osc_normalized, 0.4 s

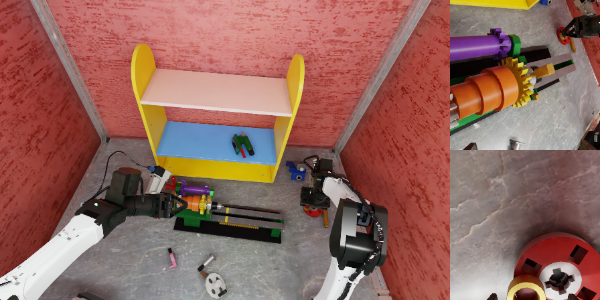R 415 -377 42, 21 -7 -97, -16 -99 3, 50. L 291 108 213, 37 -75 -55, -36 -66 65, 71. Camera -60 -33 882, 66 0 -75, 4 -100 3

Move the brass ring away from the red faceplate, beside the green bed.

[0.002, -0.001, -0.010, 0.003, 0.004, 0.000, -0.07, 0.000, 0.000, 0.000, 0.000, 0.000, 0.000, -0.51]
